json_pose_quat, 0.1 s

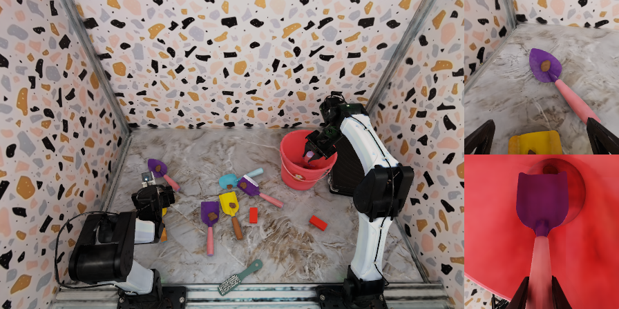R 426 -222 188, 10 28 -95, -75 -61 -26, 22. L 355 357 80, 87 25 -43, 26 -96 -1, 93. Camera -138 67 871, 65 -1 -76, -1 -100 0
{"right": {"position": [0.426, -0.222, 0.188], "rotation": [0.153, -0.897, 0.416, 0.013], "gripper": 0.022}, "left": {"position": [0.355, 0.357, 0.080], "rotation": [0.077, -0.838, -0.109, -0.530], "gripper": 0.093}}

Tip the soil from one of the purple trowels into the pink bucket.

{"right": {"position": [0.403, -0.212, 0.210], "rotation": [0.094, -0.904, 0.411, -0.068], "gripper": 0.000}}
